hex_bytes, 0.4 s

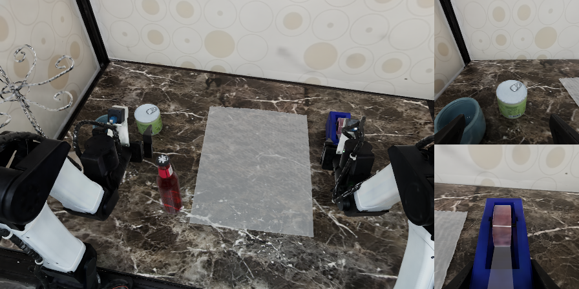R 343 703 539, 20 34 92, 98 -7 -19, 58. L -218 633 534, 9 18 98, 99 7 -10, 95. Camera 754, 0 80 61, 100 -1 0

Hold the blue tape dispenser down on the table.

AC58057937DA9F1895CF0800800800800800800000
